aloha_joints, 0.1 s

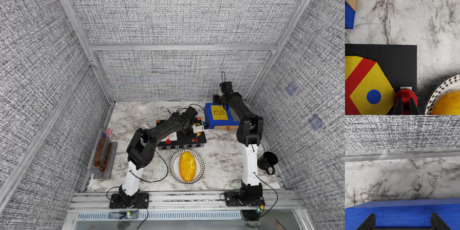R joints 4 141 129 -40 3 5, 619 -275 130, 64 -3 -77, -5 -100 0, 66. L joints -42 119 99 -49 21 39, 316 -65 121, 3 -49 -87, -100 -8 1, 8. Camera -133 81 889, 63 -1 -77, -1 -100 0
[-0.736, 2.084, 1.731, -0.849, 0.359, 0.675, 0.09, 0.063, 2.459, 2.251, -0.701, 0.056, 0.089, 0.70]

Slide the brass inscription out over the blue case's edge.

[-0.737, 2.087, 1.690, -0.798, 0.357, 0.673, 0.00, 0.063, 2.459, 2.251, -0.701, 0.056, 0.089, 0.71]
